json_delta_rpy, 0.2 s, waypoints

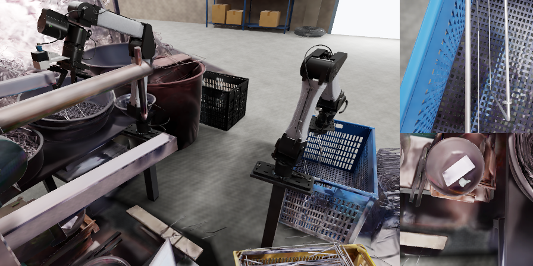R 278 -359 716, 48 -1 -88, -2 -100 0, 95. L -394 381 399, -47 -13 -87, -27 96 0, 4. Camera 744 374 1013, -75 -40 -52, -47 88 0

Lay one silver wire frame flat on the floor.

{"right": {"position": {"x": -0.1, "y": 0.1, "z": 0.0}}, "left": {"position": {"x": 12.0, "y": -3.2, "z": 60.8}, "rotation": {"roll": -0.1, "pitch": -0.4, "yaw": 0.6}, "grip": 0.00}}
